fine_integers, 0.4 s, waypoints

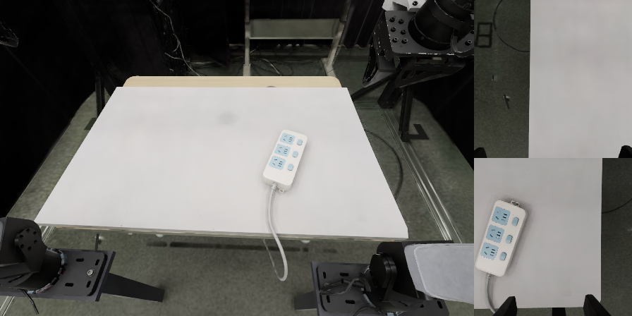R 264 -279 252, 32 2 -95, -1 -100 -3, 50. L 267 342 312, 46 -1 -89, 1 -100 2, 95. Camera -48 -67 461, 59 5 -81, 5 -100 -2
26372,-27934,25222,-30742,196,-5076,4967,26732,34237,31238,30364,143,7470,9460

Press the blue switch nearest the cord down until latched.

26009,-20943,16222,-31026,3785,-2545,0,26732,34237,31238,30364,143,7470,9460
